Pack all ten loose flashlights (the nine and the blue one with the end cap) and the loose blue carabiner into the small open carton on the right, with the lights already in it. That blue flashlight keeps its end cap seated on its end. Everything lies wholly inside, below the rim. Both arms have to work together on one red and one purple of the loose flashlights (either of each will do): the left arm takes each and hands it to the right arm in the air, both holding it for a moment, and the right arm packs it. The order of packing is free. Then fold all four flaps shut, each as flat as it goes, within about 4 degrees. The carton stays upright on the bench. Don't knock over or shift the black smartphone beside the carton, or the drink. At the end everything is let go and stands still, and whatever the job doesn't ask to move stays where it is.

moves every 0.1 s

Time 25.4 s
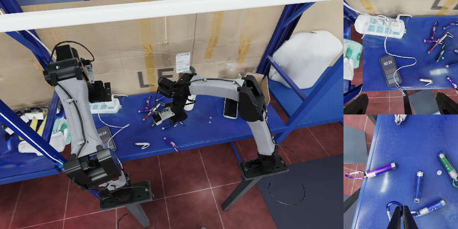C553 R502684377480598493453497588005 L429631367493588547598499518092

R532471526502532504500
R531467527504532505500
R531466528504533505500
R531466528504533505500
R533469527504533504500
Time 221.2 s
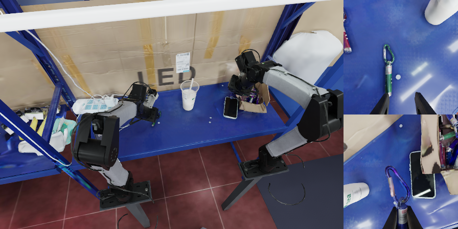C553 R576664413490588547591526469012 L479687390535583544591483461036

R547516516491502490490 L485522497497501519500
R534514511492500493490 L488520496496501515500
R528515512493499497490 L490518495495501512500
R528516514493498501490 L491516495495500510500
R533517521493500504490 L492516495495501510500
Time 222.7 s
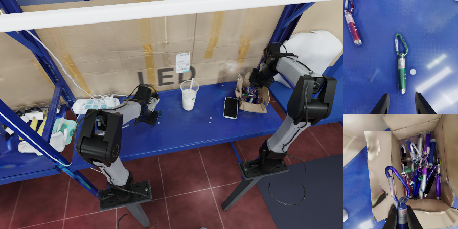C553 R605670429492591541589525463012 L475692390518589542592500460036

R507509511498499503490
R507510509498500503490
R505510507498500503490
R502510506498500503490
R501509505498499502490
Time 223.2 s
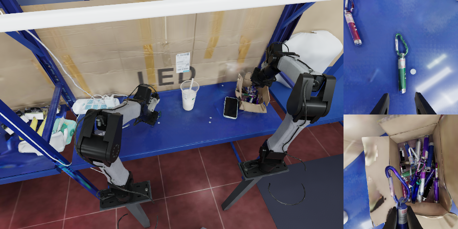C553 R607670431490591541589526462012 L474692390518589542592500460036

R500508505
R501508505
R501509505
R501508503
R500505502
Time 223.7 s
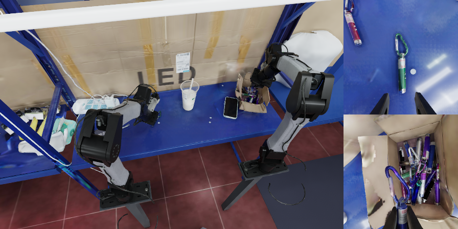C553 R607673432489592539589526462012 L474692390518589542592500460036

hold
hold
hold
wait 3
R500509501 L500508500
R499518502 L501516500499498499500
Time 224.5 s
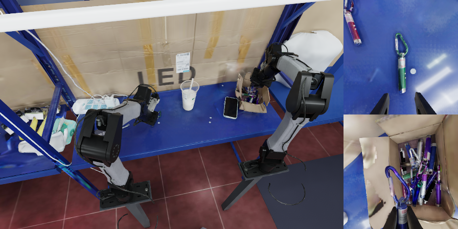C553 R607673433489591540589527463012 L474693389518589541592500460036

R498533503 L501521500
R497545500 L502519503
R496547498 L502513506503499499500
R495539499 L503508509505500499500
R495529499 L503506509505500499500
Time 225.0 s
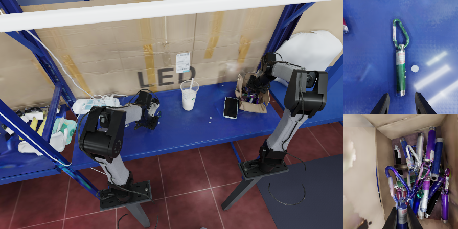C553 R607686434489591539589527462012 L474700387517591539592499461036

R495524498 L502506508504500499500
R495523496 L502505508504500499500
R494521495 L502504507503500499500
R494520494 L502504507
R493519493 L502504506
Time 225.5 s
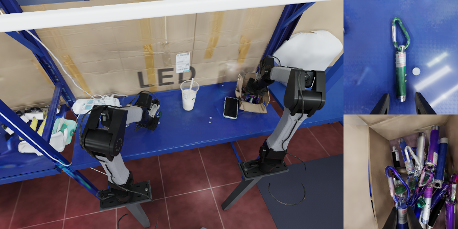C553 R607690435489590541589528463012 L474702388518590539592499461036

R493519491 L501504506
R492520491497501501490 L501504505
R493517491497501501490 L501504505
R493514491497501501490 L501504505
R493512491497501501490 L501503505
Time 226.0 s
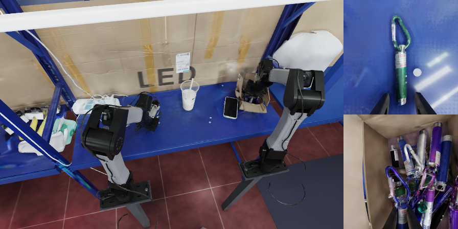C553 R607693435489590542589528464012 L474704388518590539592499461036

R493511490497501501490 L501502505
R493511490496501501490 L501500505
R493511489496501501490 L501500505
R495509491497501501490 L501500504
R498506494 L501500503
